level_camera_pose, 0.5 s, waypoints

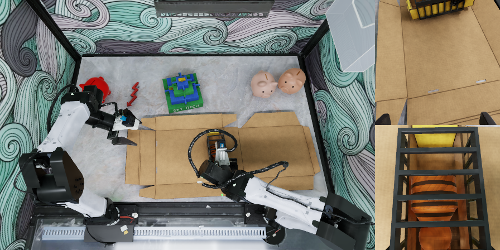R 123 838 158, -3 83 56, 100 -2 7, 69. L -195 744 246, 74 66 -10, -13 -1 -99, 79. Camera 893, 0 94 35, 100 0 0
R531710289497583556600498507069 L451686312574566490487499401079

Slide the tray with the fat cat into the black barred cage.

R530710292498579561600500504028 L451685311575565489487498401080
